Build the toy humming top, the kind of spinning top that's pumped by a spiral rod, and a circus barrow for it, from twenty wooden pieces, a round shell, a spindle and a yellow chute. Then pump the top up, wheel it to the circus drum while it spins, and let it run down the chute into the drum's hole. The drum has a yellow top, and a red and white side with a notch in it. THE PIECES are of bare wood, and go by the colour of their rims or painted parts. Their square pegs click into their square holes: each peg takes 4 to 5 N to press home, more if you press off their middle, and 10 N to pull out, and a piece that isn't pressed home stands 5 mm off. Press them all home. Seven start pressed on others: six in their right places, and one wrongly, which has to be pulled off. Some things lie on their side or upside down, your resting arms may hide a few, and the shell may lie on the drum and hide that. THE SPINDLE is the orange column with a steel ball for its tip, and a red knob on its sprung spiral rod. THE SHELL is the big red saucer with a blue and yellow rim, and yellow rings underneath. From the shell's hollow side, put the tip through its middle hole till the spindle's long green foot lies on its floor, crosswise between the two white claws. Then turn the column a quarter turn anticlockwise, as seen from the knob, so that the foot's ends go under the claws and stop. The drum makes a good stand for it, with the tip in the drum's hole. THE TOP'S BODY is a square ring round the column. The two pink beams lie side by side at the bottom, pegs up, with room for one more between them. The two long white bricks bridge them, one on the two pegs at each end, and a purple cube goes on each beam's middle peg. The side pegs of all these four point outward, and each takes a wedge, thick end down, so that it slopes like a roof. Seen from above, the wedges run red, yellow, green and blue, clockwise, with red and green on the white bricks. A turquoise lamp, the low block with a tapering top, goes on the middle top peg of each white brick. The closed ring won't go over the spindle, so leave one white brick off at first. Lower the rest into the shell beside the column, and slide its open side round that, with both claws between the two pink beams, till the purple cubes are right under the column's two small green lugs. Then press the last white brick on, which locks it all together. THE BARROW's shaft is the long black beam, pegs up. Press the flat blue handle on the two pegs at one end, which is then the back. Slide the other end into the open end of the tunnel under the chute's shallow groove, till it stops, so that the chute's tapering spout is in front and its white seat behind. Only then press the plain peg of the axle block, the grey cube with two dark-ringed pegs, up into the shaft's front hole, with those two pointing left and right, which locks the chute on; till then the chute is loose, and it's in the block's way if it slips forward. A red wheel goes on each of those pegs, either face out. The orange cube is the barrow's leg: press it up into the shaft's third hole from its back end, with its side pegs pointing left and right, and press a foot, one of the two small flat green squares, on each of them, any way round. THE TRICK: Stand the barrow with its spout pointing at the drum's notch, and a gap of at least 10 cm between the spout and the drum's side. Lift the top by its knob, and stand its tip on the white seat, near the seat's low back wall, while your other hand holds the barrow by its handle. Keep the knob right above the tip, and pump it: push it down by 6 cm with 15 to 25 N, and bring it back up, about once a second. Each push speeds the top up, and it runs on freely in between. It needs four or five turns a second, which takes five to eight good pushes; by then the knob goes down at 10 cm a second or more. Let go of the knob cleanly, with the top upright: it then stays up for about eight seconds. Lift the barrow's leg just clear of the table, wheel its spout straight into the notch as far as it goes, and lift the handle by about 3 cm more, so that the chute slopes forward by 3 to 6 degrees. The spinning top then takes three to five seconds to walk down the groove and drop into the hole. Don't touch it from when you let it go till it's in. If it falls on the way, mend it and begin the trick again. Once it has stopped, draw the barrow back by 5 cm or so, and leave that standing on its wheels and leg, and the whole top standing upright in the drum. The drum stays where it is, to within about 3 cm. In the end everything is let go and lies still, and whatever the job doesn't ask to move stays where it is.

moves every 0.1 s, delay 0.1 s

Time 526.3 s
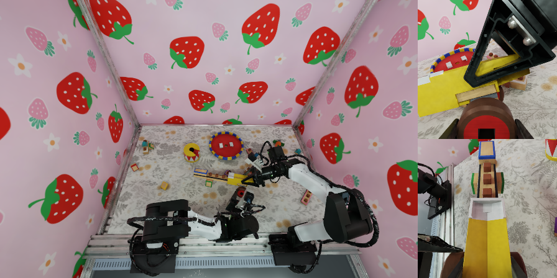C551 R540687339411546496520547586038 L540692326530522593592520466051

R502502502 L501497500
R502502502 L501497500
R502502502 L501496500
R502502502 L501496501
R502502502 L501496501
